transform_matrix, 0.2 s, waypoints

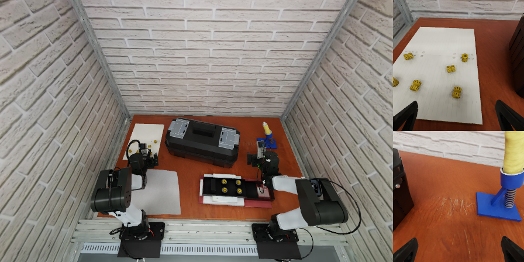R 384 -287 89, 90 -2 -44, 5 -99 15, 93. L 376 344 63, 89 4 -46, 6 -100 2, 93. Camera -118 60 895, 63 0 -78, 1 -100 1
right matrix: 0.437 0.051 0.898 0.384 0.158 -0.987 -0.021 -0.287 0.885 0.151 -0.440 0.089; gripper: 0.093
left matrix: 0.455 0.059 0.889 0.376 0.046 -0.998 0.042 0.344 0.889 0.021 -0.457 0.063; gripper: 0.093

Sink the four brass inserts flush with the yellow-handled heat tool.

right matrix: 0.627 0.061 0.777 0.414 0.277 -0.949 -0.149 -0.317 0.729 0.308 -0.612 0.159
